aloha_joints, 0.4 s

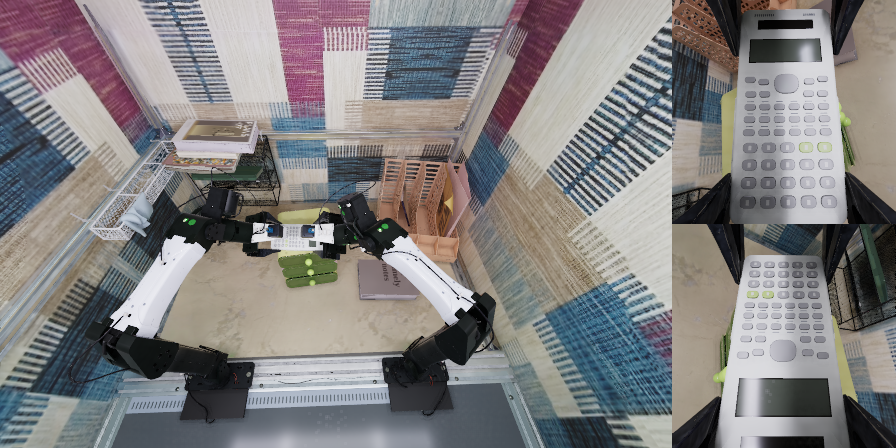R joints 37 85 89 -43 -20 -54, 306 -10 311, 37 71 -60, 87 -4 49, 80. L joints -18 83 92 -61 31 76, 312 112 311, 33 -66 -67, -87 6 -49, 78. Camera -123 -54 893, 63 -2 -77, -3 -100 0
[-0.315, 1.441, 1.610, -1.061, 0.544, 1.323, 0.86, 0.644, 1.489, 1.554, -0.747, -0.355, -0.943, 0.89]

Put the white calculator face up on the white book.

[-0.315, 1.441, 1.610, -1.061, 0.544, 1.323, 0.76, 0.644, 1.489, 1.554, -0.747, -0.355, -0.943, 0.79]
